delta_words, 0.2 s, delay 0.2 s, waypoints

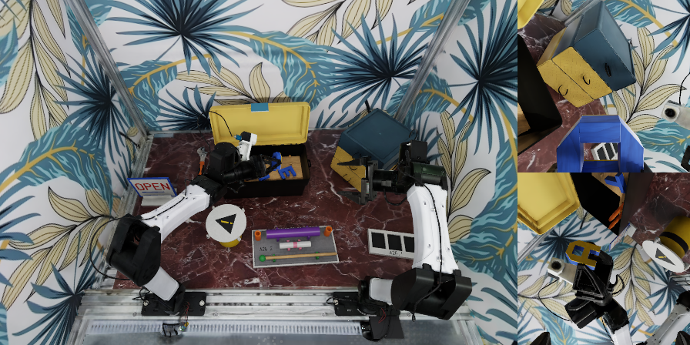R 220 661 422, -83 42 35, 2 67 -75, 78. L 32 704 508, 89 23 39, 39 -82 -41, 43. Camera 974, -2 83 56, 100 2 0

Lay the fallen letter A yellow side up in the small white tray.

R right 9 up 19 near 2 tipnear 7 cw 7 tipleft 2 open 1 L right 117 up 28 near 51 tipaway 8 cw 14 tipright 24 close 7
